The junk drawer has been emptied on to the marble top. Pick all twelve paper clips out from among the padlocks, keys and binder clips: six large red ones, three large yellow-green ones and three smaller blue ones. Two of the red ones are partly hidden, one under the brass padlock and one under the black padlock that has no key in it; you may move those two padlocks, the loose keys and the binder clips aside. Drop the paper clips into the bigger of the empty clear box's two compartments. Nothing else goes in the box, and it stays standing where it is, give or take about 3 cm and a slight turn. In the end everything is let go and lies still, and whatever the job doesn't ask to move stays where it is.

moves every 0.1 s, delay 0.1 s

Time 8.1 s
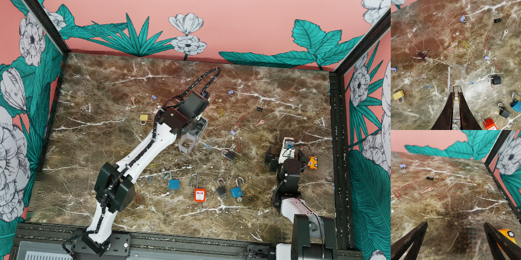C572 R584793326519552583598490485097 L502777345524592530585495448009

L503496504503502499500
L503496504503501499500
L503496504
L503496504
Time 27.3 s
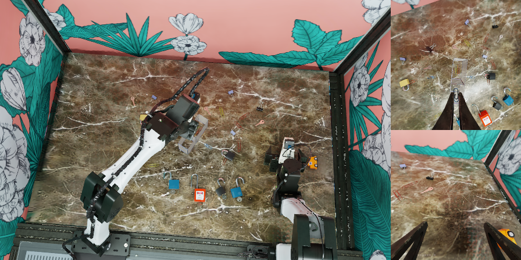C572 R584793326519552583598490485097 L499771343526590534587493452008

L515522508500507504500
L505517498499505504500
L505504499502504501500
L507493500504503499500
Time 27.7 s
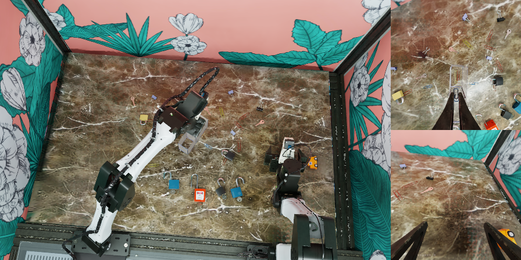C572 R584793326519552583598490485097 L500780345523593529586495448008

L508487502505503498500
L509485503505502497500
L509485503505502497500
L509485504505502497500
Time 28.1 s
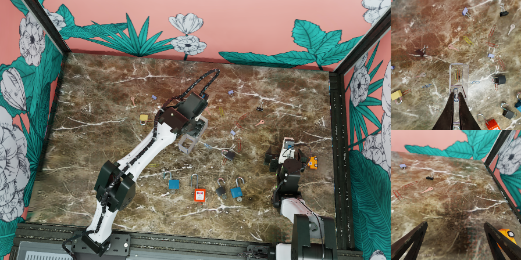C572 R584793326519552583598490485097 L501780344523593528585496447008

L507485505505501497500
L505486505505501498500
L502487505504500498500
L501489504503500499500
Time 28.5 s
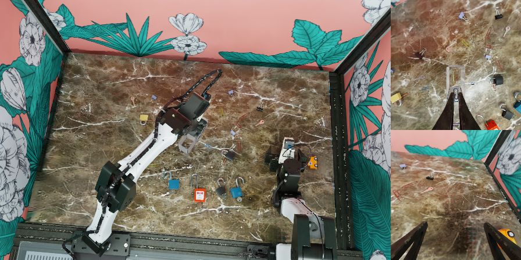C572 R584793326519552583598490485097 L502779345524592530584496446008

L500491502
L499492501
L498496500
L499498499
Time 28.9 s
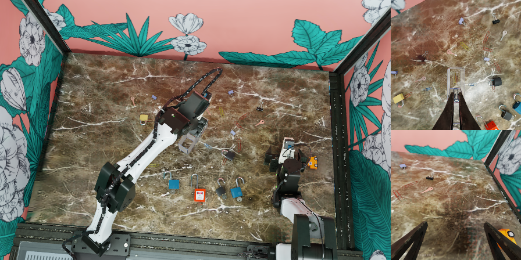C572 R584793326519552583598490485097 L503776346525591533584496446008

hold
L499502499
L499502499
L499502499
L499502499
L499502499
L499502499
L499502499
L499502499
L499502499499500500525
